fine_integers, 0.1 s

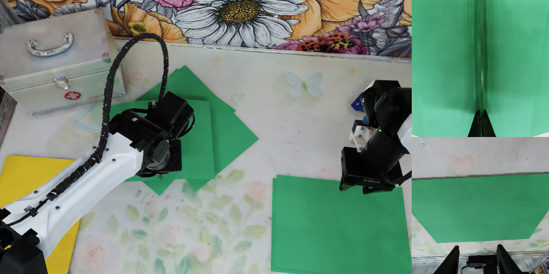R 348 -286 107, -25 1 -97, -8 -100 1, 43. L 384 127 72, 19 6 -98, 13 -99 -3, 2. Camera 149 3 772, 40 3 -92, 8 -100 0
34819,-28591,10673,-31129,1268,3930,4332,38434,12721,7211,-30738,-1971,-3028,239

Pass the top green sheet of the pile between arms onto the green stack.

34376,-21795,12062,-29912,6621,3784,5090,33852,8901,8780,-31111,4454,-3493,0
